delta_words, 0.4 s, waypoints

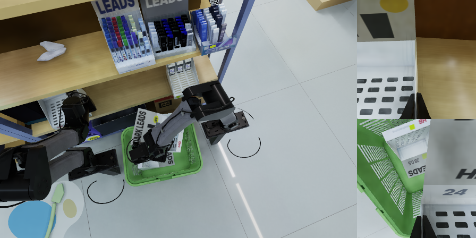R -81 857 168, -2 99 13, 13 -13 98, 3. L -438 763 391, -33 44 83, 93 -1 37, 3. Camera 1168, 0 94 35, 100 0 0

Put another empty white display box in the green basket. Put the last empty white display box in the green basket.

R right 62 down 43 near 30 tipnear 9 ccw 15 tipright 15 close 2 L close 1
